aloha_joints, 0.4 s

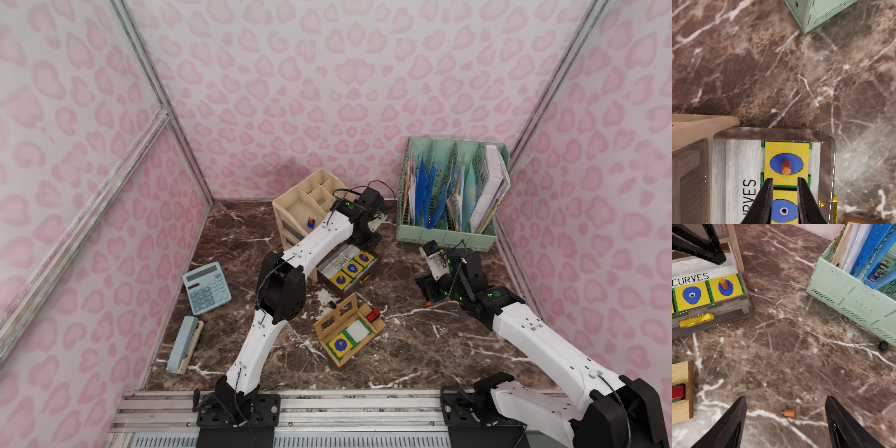R joints 20 63 40 -23 1 -7, 301 -198 152, 67 23 -71, 41 -91 9, 64. L joints -38 136 132 -63 1 3, 432 -35 124, 28 -25 -93, -66 -75 0, 20. Camera -117 55 887, 64 1 -77, 0 -100 -1
[-0.655, 2.377, 2.298, -1.108, 0.023, 0.058, 0.20, 0.356, 1.098, 0.706, -0.395, 0.014, -0.128, 0.66]

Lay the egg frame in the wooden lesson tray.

[-0.682, 2.377, 2.383, -1.349, 0.041, 0.067, 0.59, 0.356, 1.098, 0.706, -0.395, 0.014, -0.128, 0.67]
